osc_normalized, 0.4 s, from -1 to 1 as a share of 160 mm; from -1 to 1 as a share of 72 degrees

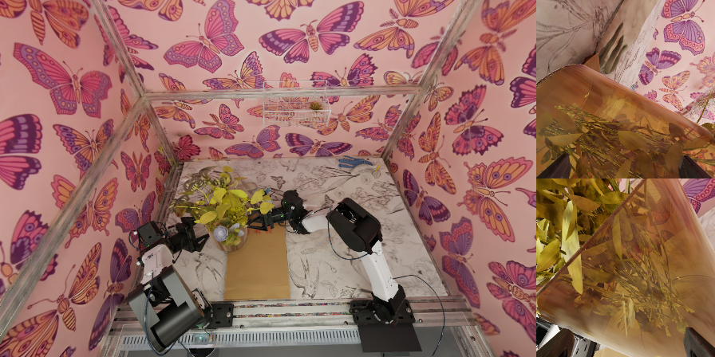R 291 150 131, -20 98 -4, 70 12 -70, 80. L 270 319 138, 71 -60 -38, 54 12 83, 80. Camera -126 73 891, 64 0 -77, -2 -100 -2

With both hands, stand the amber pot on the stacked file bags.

[-0.196, -0.378, -0.033, -0.014, -0.011, -0.027, -0.69, -0.188, -0.314, -0.020, -0.032, -0.018, -0.137, -0.69]
